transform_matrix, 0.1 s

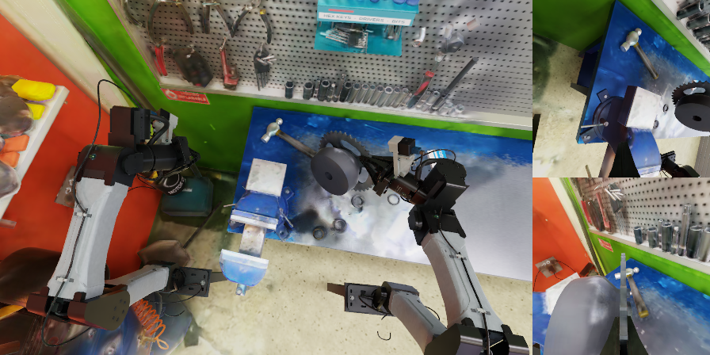R 345 -204 245, 62 75 -22, 71 -66 -24, 6. L 307 225 275, 41 -45 -79, 19 -81 55, 0. Camera 48 -1 890, 33 7 -94, 9 -100 -4
right matrix: 0.322 0.712 0.624 0.345 0.005 -0.660 0.751 -0.204 0.947 -0.239 -0.217 0.245; gripper: 0.006
left matrix: 0.890 0.188 0.415 0.307 0.379 -0.812 -0.445 0.225 0.253 0.553 -0.794 0.275; gripper: 0.000

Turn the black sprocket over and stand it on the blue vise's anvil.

right matrix: -0.044 0.832 0.554 0.333 0.237 -0.530 0.814 -0.165 0.971 0.167 -0.174 0.294; gripper: 0.000
left matrix: 0.890 0.187 0.416 0.307 0.379 -0.812 -0.445 0.225 0.254 0.553 -0.793 0.275
